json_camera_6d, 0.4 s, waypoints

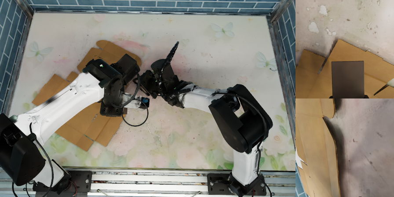R -42 -64 891, -68 -15 72, 53 58 62, 22. L -111 35 758, -3 36 93, -1 93 -36, 28. Camera 839, 0 -36 -93
{"right": {"position": [-0.042, -0.064, 0.891], "rotation": [0.506, -0.803, 0.316, 0.530, 0.578, 0.621], "gripper": 0.022}, "left": {"position": [-0.111, 0.035, 0.758], "rotation": [0.999, 0.021, 0.028, -0.009, 0.933, -0.359], "gripper": 0.028}}

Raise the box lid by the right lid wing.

{"right": {"position": [-0.061, -0.062, 0.907], "rotation": [0.503, -0.804, 0.317, 0.531, 0.577, 0.620], "gripper": 0.022}, "left": {"position": [-0.111, 0.035, 0.758], "rotation": [0.999, 0.021, 0.028, -0.009, 0.933, -0.359], "gripper": 0.015}}
